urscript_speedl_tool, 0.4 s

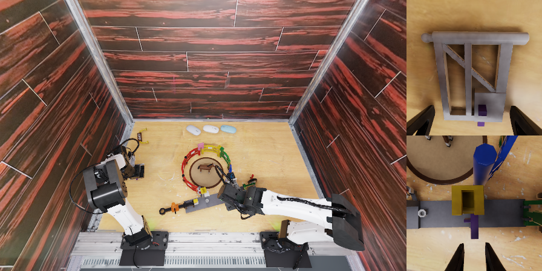R 134 810 274, -10 89 44, 97 -1 25, 27. L -381 894 416, -2 99 15, 99 0 16, 87. Camera 911, 0 78 62, 100 0 0

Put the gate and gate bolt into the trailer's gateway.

speedl(in_tool([0.000, 0.000, 0.000, 0.00, 0.00, 0.00]), a=5) # right
rq_move(182) # right
speedl(in_tool([-0.001, -0.002, -0.001, 0.01, -0.02, -0.02]), a=5) # left
rq_move(118) # left
